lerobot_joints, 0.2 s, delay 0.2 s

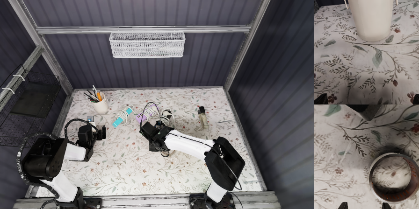R joints 49 96 65 -45 16 47, 260 -72 87, 35 0 -94, 0 -100 -1, 37. L joints -4 100 25 47 -11 2, 400 302 54, 88 11 -47, 6 -99 -12, 94. Camera -114 -52 904, 62 -1 -78, -3 -100 0
{"right_j1.pos": 48.9, "right_j2.pos": 95.9, "right_j3.pos": 64.6, "right_j4.pos": -44.7, "right_j5.pos": 15.7, "right_j6.pos": 47.2, "right_grip.pos": 39, "left_j1.pos": -3.8, "left_j2.pos": 99.6, "left_j3.pos": 25.1, "left_j4.pos": 46.5, "left_j5.pos": -10.5, "left_j6.pos": 2.4, "left_grip.pos": 100}

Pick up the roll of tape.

{"right_j1.pos": 48.8, "right_j2.pos": 96.4, "right_j3.pos": 64.8, "right_j4.pos": -46.1, "right_j5.pos": 15.9, "right_j6.pos": 47.5, "right_grip.pos": 39, "left_j1.pos": -3.8, "left_j2.pos": 99.6, "left_j3.pos": 25.1, "left_j4.pos": 46.5, "left_j5.pos": -10.5, "left_j6.pos": 2.4, "left_grip.pos": 100}
